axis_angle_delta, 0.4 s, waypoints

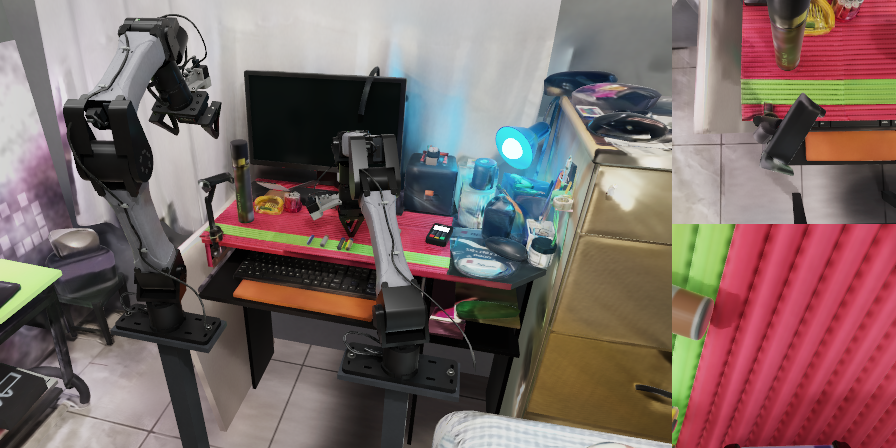R 465 -33 18, 2 0 -100, 93 36 2, 41. L 274 271 327, 50 0 -86, 0 -100 -1, 91. Camera -626 -267 669, 84 21 -50, 24 -97 0

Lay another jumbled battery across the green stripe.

right position: 0.0 0.0 1.7; rotation: 0.32 -0.94 0.10 1.1; gripper: 3.4
left position: 0.0 0.0 0.0; gripper: 9.2
